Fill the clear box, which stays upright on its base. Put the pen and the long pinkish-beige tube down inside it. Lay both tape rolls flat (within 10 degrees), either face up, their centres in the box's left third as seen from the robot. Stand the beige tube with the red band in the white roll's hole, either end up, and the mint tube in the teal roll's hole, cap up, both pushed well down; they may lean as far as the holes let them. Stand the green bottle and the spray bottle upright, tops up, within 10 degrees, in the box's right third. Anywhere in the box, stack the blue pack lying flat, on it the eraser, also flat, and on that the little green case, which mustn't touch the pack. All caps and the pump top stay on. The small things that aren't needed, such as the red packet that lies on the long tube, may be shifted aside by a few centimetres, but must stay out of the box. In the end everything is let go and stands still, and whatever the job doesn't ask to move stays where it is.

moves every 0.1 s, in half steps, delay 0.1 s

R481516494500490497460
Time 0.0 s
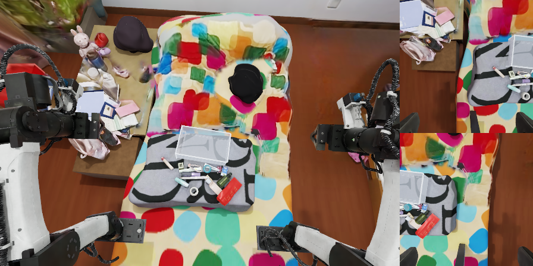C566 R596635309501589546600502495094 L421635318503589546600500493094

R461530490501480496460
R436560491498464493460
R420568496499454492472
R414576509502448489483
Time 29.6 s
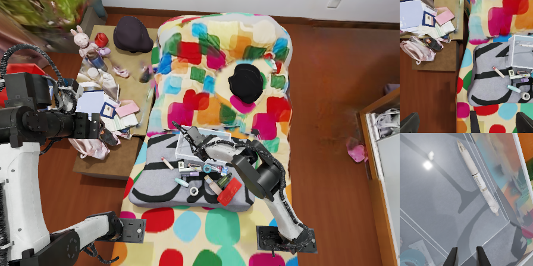C566 R514729332511591540569464563017 L421635318503589546600500493094

R494424417529576539500
R491466423528570541500
R488504433528566541500
R492546461523552531500
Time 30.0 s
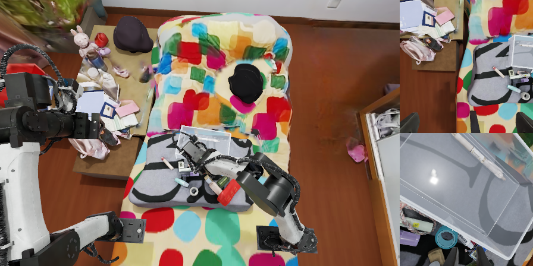C566 R512725318510588546590472534017 L421635318503589546600500493094

R499570480518540522500
R509578490510526509500
R526582483501514496500
R523548483501506493500
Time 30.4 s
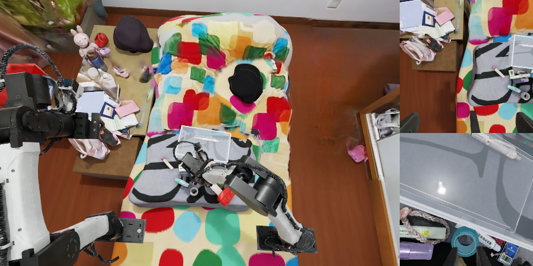C566 R512738316511587547595477520017 L421635318503589546600500493094

R513518488504504496500
R508498494507504498500
R509496492505504497500
R511496491504504496500
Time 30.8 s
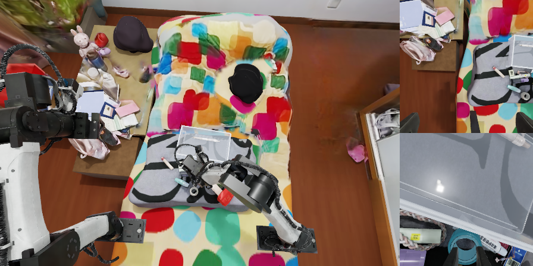C566 R513740316512587548595476520017 L421635318503589546600500493094

R512498489
R512498489
R511498491
R505496497
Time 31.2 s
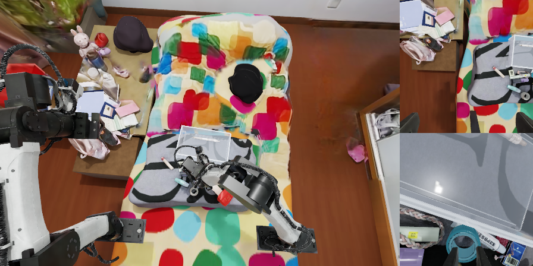C566 R514740314514586549595475518017 L421635318503589546600500493094

R503494500
R500494500
R497496500
R497496500
R497496500
R497496500
R497496500
R499496499
R500496500
R499496501
R500496500
R499496501
R499496501
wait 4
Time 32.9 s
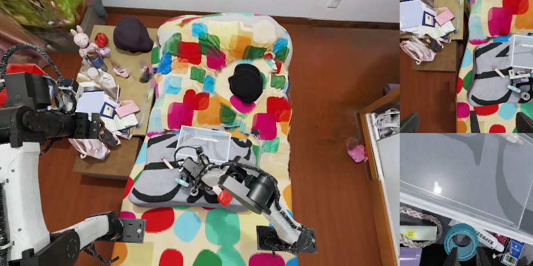C566 R514740314514586549595474518017 L421635318503589546600500493094

hold
hold
hold
R500500500499498501533
R500500500500498503533
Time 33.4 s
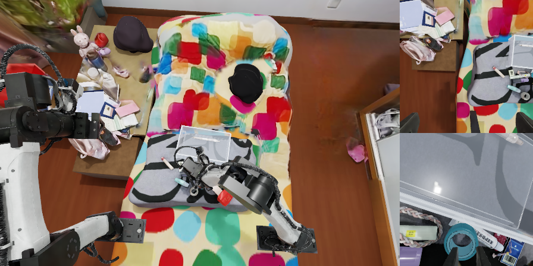C566 R514740314514586549595474518032 L421635318503589546600500493094

R500500500499498501518
hold
hold
hold
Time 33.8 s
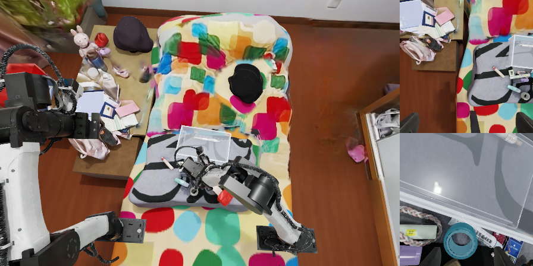C566 R514740314514586549595474518050 L421635318503589546600500493094

R496514504501498501500
R495526509504498501500
R498534506
R503542503
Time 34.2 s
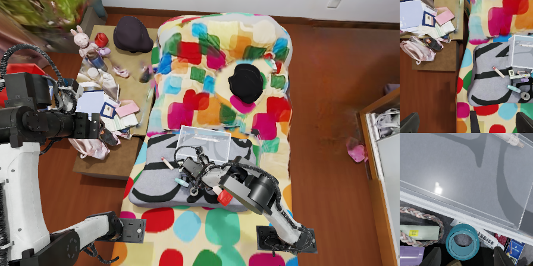C566 R513739315512586550595476519050 L421635318503589546600500493094

R510548498
R515552495498502493500
R515546495498502493500
R515542495498502493500
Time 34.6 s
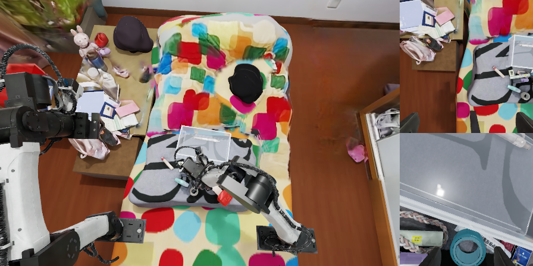C566 R513742315512586550595476519050 L421635318503589546600500493094

R511536497
R510532498
R510530498
R510530498
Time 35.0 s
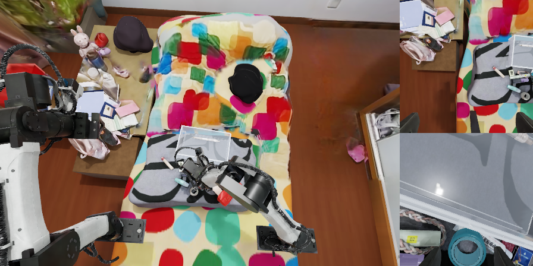C566 R513743315512586550595476519050 L421635318503589546600500493094

R510530498
R508524499
R502510504
R495498509
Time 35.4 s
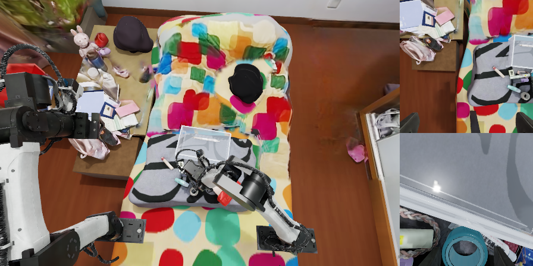C566 R515747314514586549594473519050 L421635318503589546600500493094

R494494510
R498496506
hold
hold
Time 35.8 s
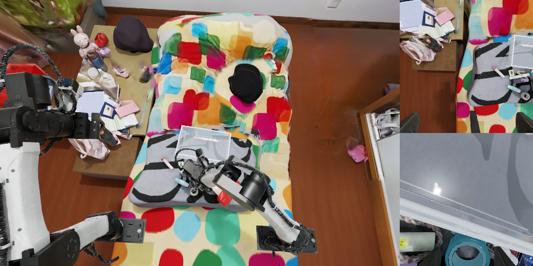C566 R514747315514585550595474519050 L421635318503589546600500493094

hold
R501500499500500500480
R501500499500500500480
R501500499499500501490
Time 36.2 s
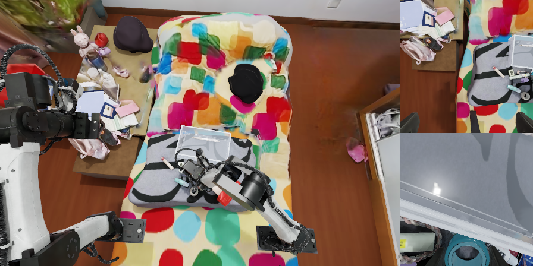C566 R514747315514585550595474519038 L421635318503589546600500493094

R501500499499500501493
R501500499499500499493
R500502497499500499493
R494462500500498503490
R490424505
R491386498494488500504
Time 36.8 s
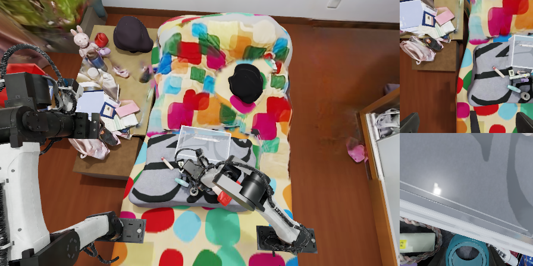C566 R514745315514585550595474519038 L421635318503589546600500493094

R494356492487478497500
R499366483470454489490
R508394473451434480490
R495434490445422481504
